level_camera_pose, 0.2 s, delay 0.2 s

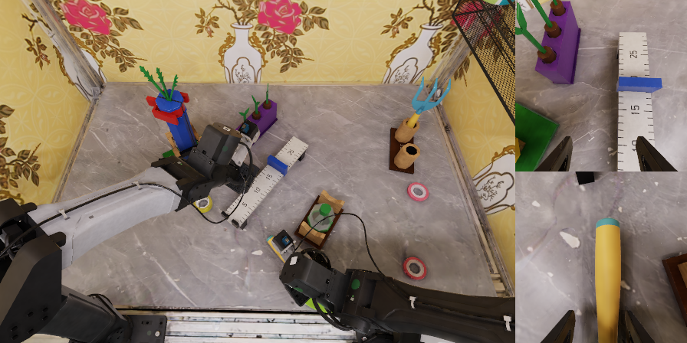R 64 702 132, -36 84 41, 77 2 64, 44. L -46 606 356, 37 74 56, 81 4 -58, 59. Camera 726, -2 87 49, 100 2 0
R516675283464584541577502564044 L489651339537574556581504442059

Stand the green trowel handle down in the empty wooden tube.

R517677283465584541576500565045 L499653341542570557580502439060
